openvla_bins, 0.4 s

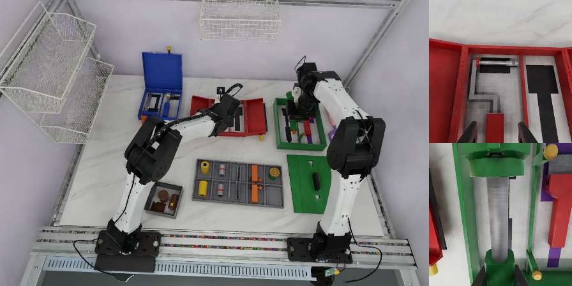R 306 -90 942, -4 38 92, 100 7 1, 22. L 26 -113 983, 4 -26 97, 100 1 -4, 37. Camera 853, 2 -51 -86

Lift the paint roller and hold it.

128 138 145 117 128 128 0 127 137 146 122 122 131 97
